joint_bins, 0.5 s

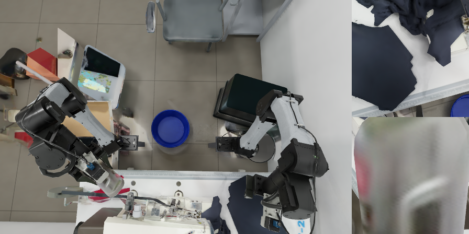R joints 33 45 97 -90 -3 -25, 105 -234 1110, 64 46 -62, 74 -60 31, 58. L joints -11 58 92 -90 -1 5, 184 276 1054, 56 -9 -83, -26 -96 -7, 86. Camera 18 -6 1705, -16 0 -99, -2 100 0

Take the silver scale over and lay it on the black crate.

149 131 127 129 129 116 145 112 126 123 131 130 142 242
